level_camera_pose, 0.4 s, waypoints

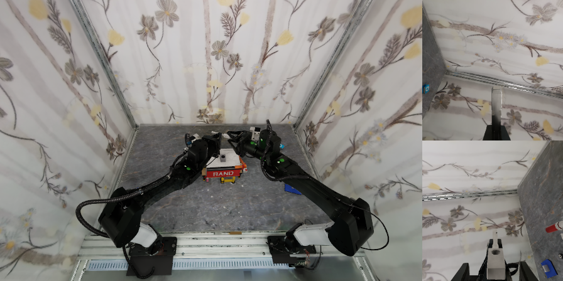R 90 570 491, -72 19 67, 14 98 -14, 44. L 45 582 512, 50 7 86, -14 -98 16, 6. Camera 893, 1 77 64, 100 -1 0
R523643373428519567514598486044 L511645378550507586486402516006

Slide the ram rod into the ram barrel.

R522643373428520567513598485044 L511646378550508586487402517000
